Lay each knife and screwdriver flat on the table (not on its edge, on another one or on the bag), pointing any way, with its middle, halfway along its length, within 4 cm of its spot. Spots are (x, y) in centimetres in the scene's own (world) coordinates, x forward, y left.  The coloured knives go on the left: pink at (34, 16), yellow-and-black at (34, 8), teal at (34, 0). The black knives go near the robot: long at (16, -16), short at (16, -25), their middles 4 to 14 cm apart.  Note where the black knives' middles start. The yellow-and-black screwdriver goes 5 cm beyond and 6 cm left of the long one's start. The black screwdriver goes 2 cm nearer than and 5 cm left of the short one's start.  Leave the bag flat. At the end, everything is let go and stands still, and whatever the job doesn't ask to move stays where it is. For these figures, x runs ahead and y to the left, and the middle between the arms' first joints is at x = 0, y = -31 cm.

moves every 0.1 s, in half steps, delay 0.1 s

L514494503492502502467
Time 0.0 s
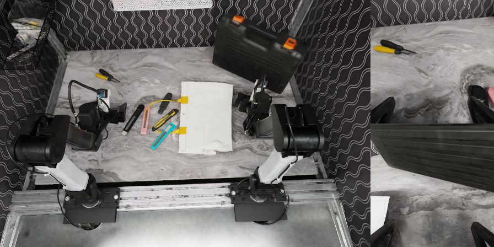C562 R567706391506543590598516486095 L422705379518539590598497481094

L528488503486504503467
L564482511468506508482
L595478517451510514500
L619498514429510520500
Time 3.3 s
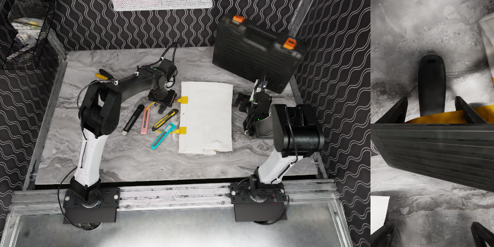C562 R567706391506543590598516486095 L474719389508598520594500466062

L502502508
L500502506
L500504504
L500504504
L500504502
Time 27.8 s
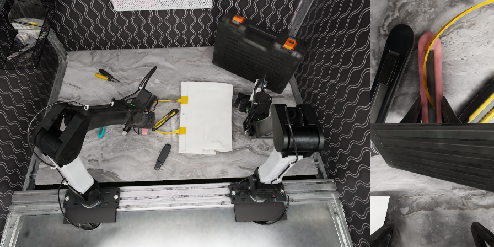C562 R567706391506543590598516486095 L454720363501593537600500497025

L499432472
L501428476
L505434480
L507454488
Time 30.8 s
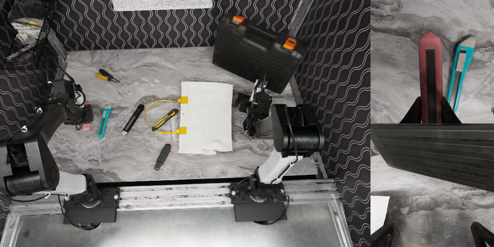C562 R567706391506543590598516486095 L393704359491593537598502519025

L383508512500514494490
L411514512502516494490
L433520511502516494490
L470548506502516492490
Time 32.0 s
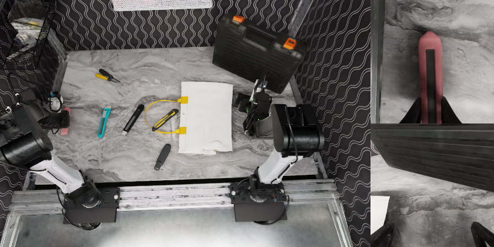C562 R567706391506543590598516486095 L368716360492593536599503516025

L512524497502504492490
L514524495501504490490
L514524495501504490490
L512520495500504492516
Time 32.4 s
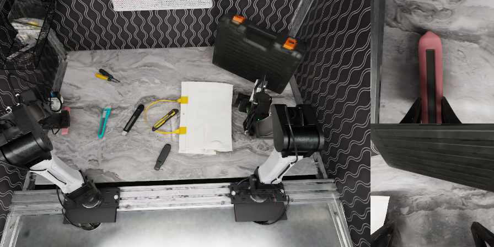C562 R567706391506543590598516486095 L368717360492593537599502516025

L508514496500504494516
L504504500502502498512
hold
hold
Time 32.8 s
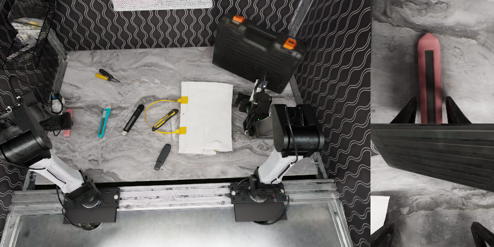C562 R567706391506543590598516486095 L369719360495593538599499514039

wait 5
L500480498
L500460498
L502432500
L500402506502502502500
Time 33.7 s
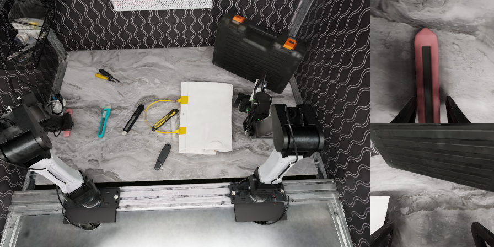C562 R567706391506543590598516486095 L370719359497593536599498514039

L524398505502508504519
L554414497498514502519
L607448485492524500510
L639468485488530499500
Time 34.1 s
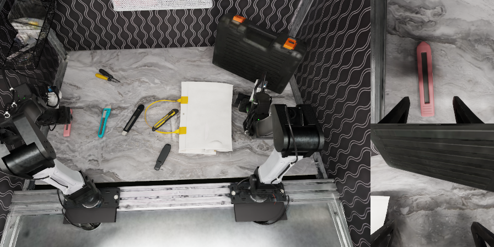C562 R567706391506543590598516486095 L374706360497592538600499510057

L655484484486532501500
L657494482484530501500
L653498488486528503500
L648496496488526503500
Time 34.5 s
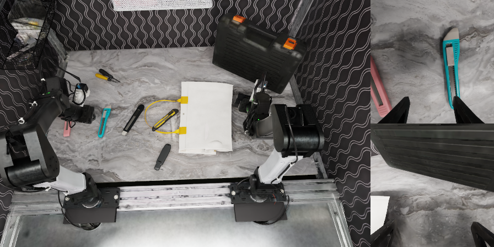C562 R567706391506543590598516486095 L400704360506594533599498485057

L644498505490524505500
L639500515490522505500
L619500528492516508500
L601498531496512508500
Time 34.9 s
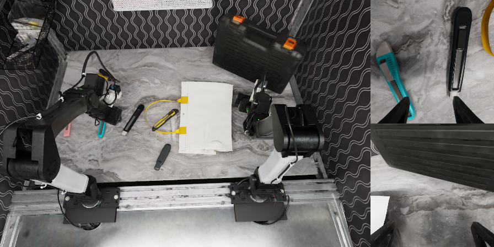C562 R567706391506543590598516486095 L427705361512596524593497464057

L565494525498506506500
L541492520500502506500
L515490513
L504488508500496506500
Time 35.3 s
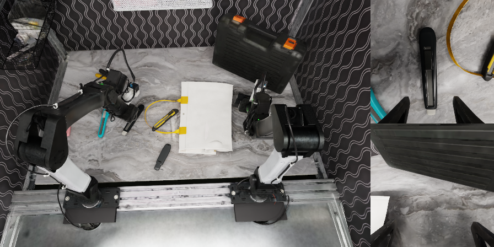C562 R567706391506543590598516486095 L439706364513597521590497457057

L498488506500496504500
L500488506
L500490506
L500490506
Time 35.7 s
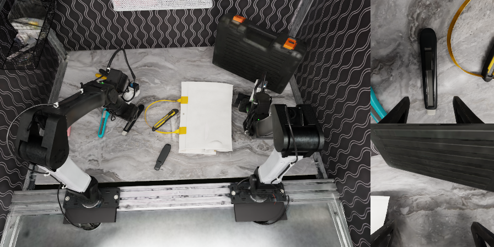C562 R567706391506543590598516486095 L439706364513597521591497458057

L500492506
L500496504
hold
hold
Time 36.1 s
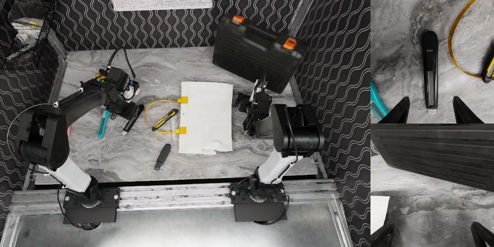C562 R567706391506543590598516486095 L439705365511597522591499459057

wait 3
L502514506502498500500
L503528510
L505550516
L507568518
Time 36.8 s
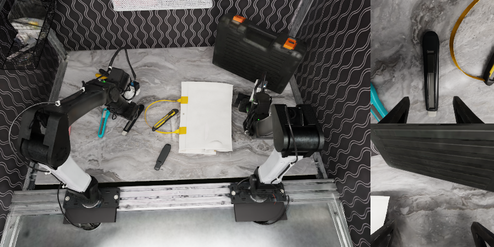C562 R567706391506543590598516486095 L439707366510597521591499460057

L505570514
L505562512
L503542510
L503530510
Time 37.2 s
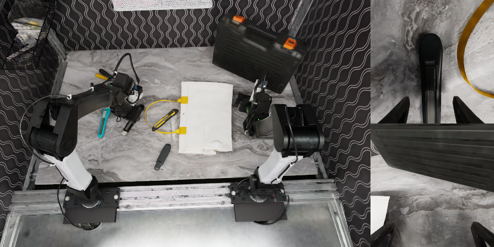C562 R567706391506543590598516486095 L440716368510597520592499460057

L500520504
L500516498
L498512494
L496512492
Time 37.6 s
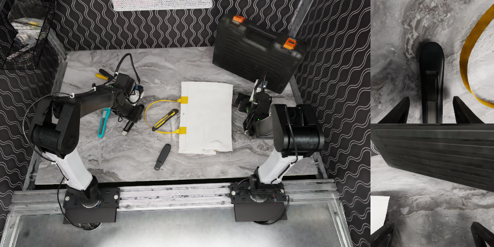C562 R567706391506543590598516486095 L441718370511597522592499460057

L497514490
L497514490
L496510492
L498504498
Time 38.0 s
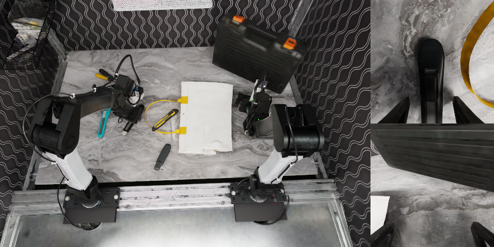C562 R567706391506543590598516486095 L441719369510597522592499460057

hold
hold
hold
hold
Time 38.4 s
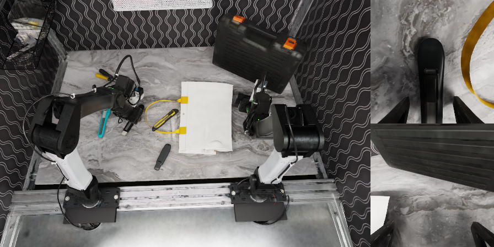C562 R567706391506543590598516486095 L441719369511597522592499460057

hold
L498502498498498500460
L498502498498498500460
L498502498498498500475
L500502498498498500489
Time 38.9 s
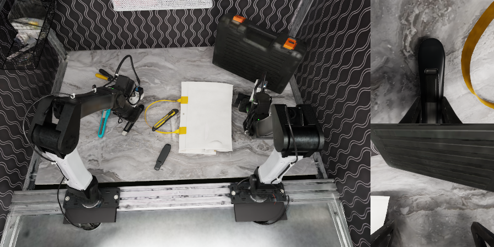C562 R567706391506543590598516486095 L441719369510597522592499460026

L500502498498498500489
L500502498498500500489
L498490494
L496478492
L497456488
L495434484
L495424484
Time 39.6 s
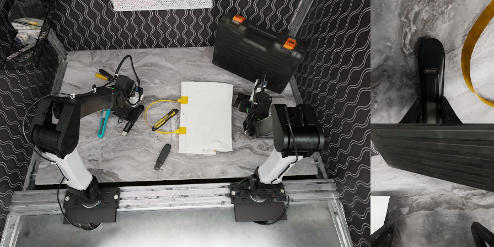C562 R567706391506543590598516486095 L440719367510597520592499460026

L498420496508500498490
L502436506510500497490
L504454508508500498490
L503464510508500498490
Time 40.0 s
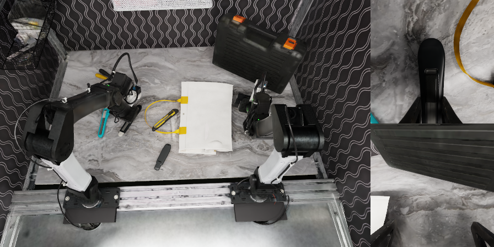C562 R567706391506543590598516486095 L439713364509598518592499461026

L505466514508502498490
L503466516510502497490
L503466518510502497490
L505470516510502497490
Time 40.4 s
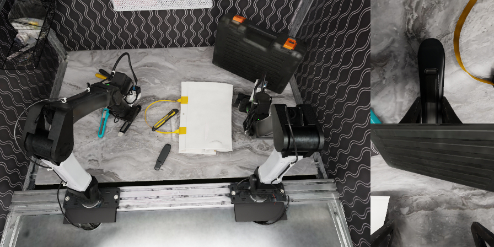C562 R567706391506543590598516486095 L439712364509598518592499461026

L503476512508502498490
L502488506
hold
hold
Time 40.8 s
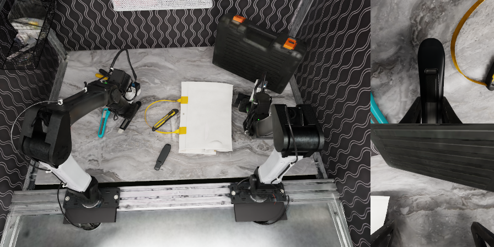C562 R567706391506543590598516486095 L440708366510597522592499461026

hold
L505496486
L507490472
L515486435
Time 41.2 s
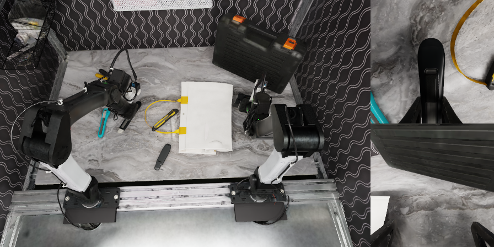C562 R567706391506543590598516486095 L440708366510597522592499460026

L523488397498496500490
L529502359494494502490
L530508347492490502490
L525516355492488502490
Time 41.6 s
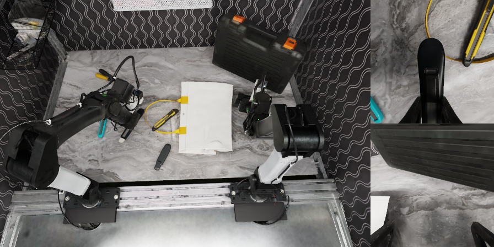C562 R567706391506543590598516486095 L445703350512596524590500457026

L519518365494484504490
L507528396494482504490
L500536418494480506490
L490560453494480506490
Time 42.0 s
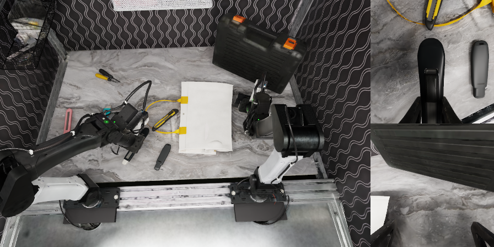C562 R567706391506543590598516486095 L452704330514596523589498455026

L485580475496482506490
L488582491498486504490
L496576502502490502490
L504554508504494500490
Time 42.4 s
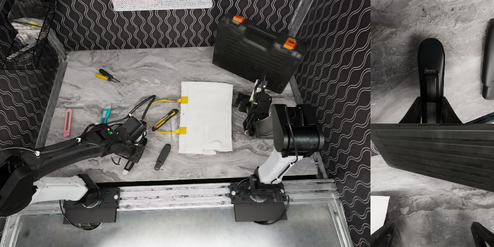C562 R567706391506543590598516486095 L449713324510597520592499461026

L504540508504496500490
L502526506
L498522502
L492520498
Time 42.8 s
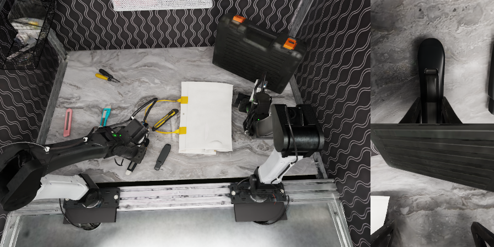C562 R567706391506543590598516486095 L451717326511597522592498461026

L490522493498496504490
L488522491498496506490
L488522491498496506490
L490518493498496504516
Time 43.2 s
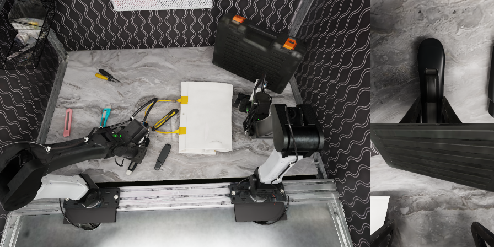C562 R567706391506543590598516486095 L451718326511597523592499461026

L494508498500496502516
L498502502500498500512
hold
hold
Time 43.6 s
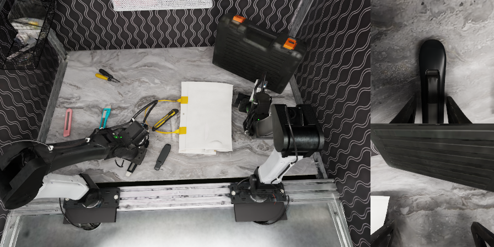C562 R567706391506543590598516486095 L450719325510597523593500463040

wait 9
L500482498
L500464498
L504434502
L510408508
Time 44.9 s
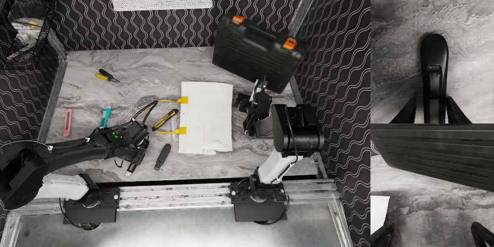C562 R567706391506543590598516486095 L449718324508598521593501463040

L520410531506508494513
L524426543506514498513
L538456576506526498508
L555476603508538496500
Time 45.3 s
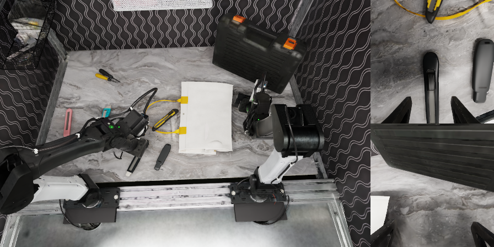C562 R567706391506543590598516486095 L453706330511596524592500460053

L570490626510546493500
L583492638517552487500
L585486631519550483500
L580484618519546481500
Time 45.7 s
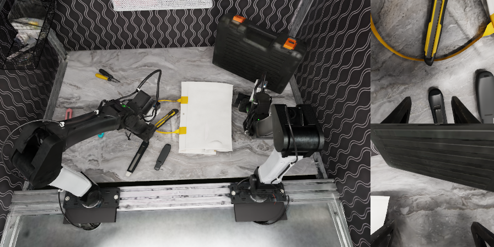C562 R567706391506543590598516486095 L460708348513597522583501445053

L564480587517536483500
L549482565513528485500
L534482540511518489500
L525482527507512490500
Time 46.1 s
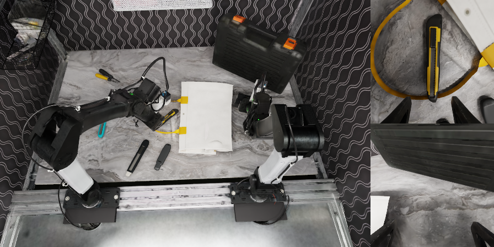C562 R567706391506543590598516486095 L467708359521595524574501433053

L519482521507506490500
L517482519507504490500
L515482519507504490500
L515484519505502490500
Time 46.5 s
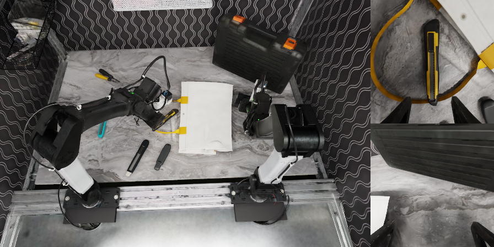C562 R567706391506543590598516486095 L468708360523594524572500430053

L513484517504502492500
L511488513504502494500
L508496504
hold
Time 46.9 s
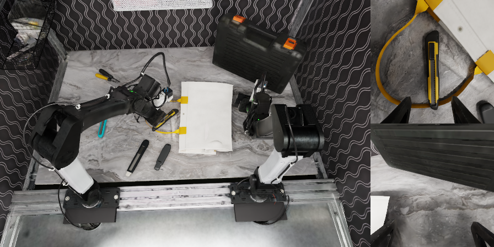C562 R567706391506543590598516486095 L469706362526593526571500430053

hold
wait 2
L504516502
L510530505500498502500
L515550511
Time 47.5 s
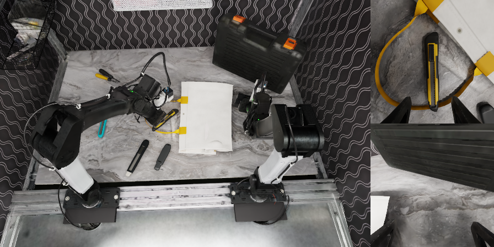C562 R567706391506543590598516486095 L470706363527593526571499429053

L517562515
L515560515
L515554511
L510538507
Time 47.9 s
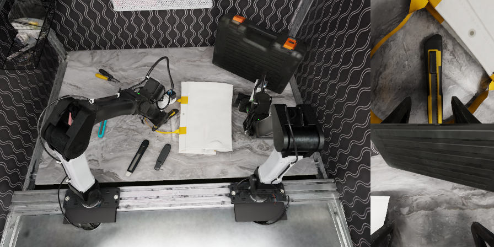C562 R567706391506543590598516486095 L472715366527593525571499429053

L506530502
L502520496
L498516492
L495514490
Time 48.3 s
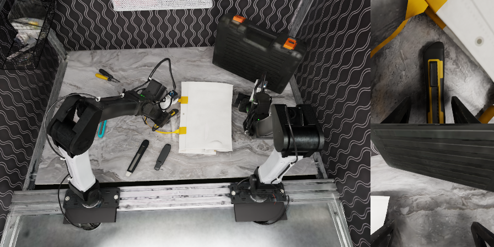C562 R567706391506543590598516486095 L474718368528592527571500429053

L493514488496496504500
L493514488496496504500
L493514486496496504500
L493514488496496504500
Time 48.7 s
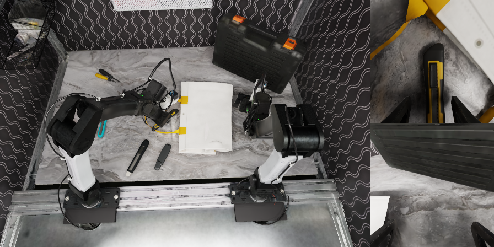C562 R567706391506543590598516486095 L474718368528592527571499429053

L494510492
L496504498
hold
hold
